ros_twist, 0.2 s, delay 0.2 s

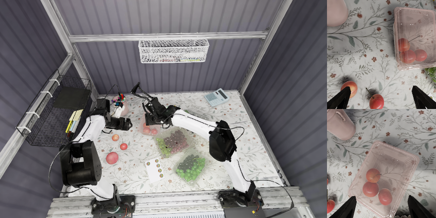R 410 106 137, 54 28 -79, 24 -96 -18, 79. L 378 281 134, 41 -32 -85, -28 -94 21, 92. Camera -127 64 870, 64 -2 -77, -4 -100 -1

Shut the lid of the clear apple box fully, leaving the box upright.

right_twist: {linear: {x: -0.004, y: -0.003, z: -0.059}, angular: {x: -0.02, y: 0.02, z: 0.00}}
right_gripper: {position: 0.068}
left_twist: {linear: {x: 0.000, y: 0.000, z: 0.000}, angular: {x: 0.00, y: 0.00, z: 0.00}}
left_gripper: {position: 0.093}
